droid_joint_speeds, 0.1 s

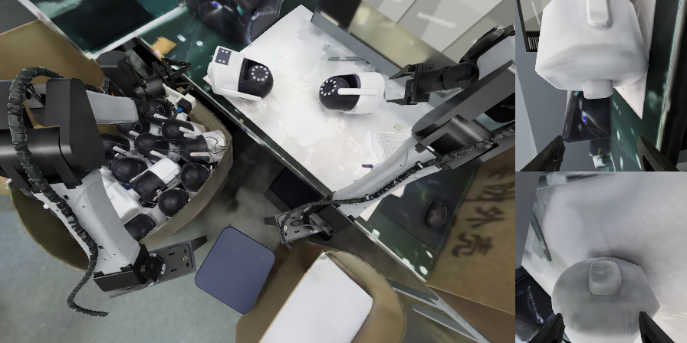R joints -57 126 115 -66 -28 41, 323 -590 126, 50 9 -86, -86 11 -49, 66. L joints -6 136 78 40 59 105, 525 30 73, 40 -90 -16, -8 14 -99, 68. Camera 56 -6 558, 23 -18 -96, -26 -96 12

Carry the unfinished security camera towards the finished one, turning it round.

[0.01, 0.06, 0.09, -0.08, 0.01, -0.03, 0.29, 0.02, -0.01, 0.00, 0.02, 0.00, 0.01, 0.27]
